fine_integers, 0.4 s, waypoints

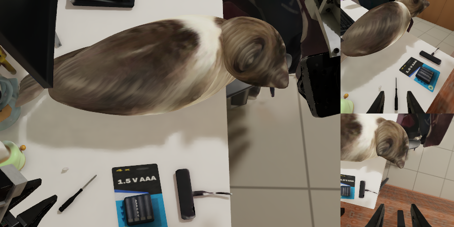R 292 -195 264, 39 2 -92, 4 -100 0, 39. L 254 197 124, 52 -73 -45, -81 -59 1, 33. Camera 98 34 727, 38 -7 -92, -19 -98 0
29231,-19501,26427,-30663,-654,-6283,3895,25426,19742,12370,20734,-10534,12750,3307

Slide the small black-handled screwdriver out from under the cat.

done
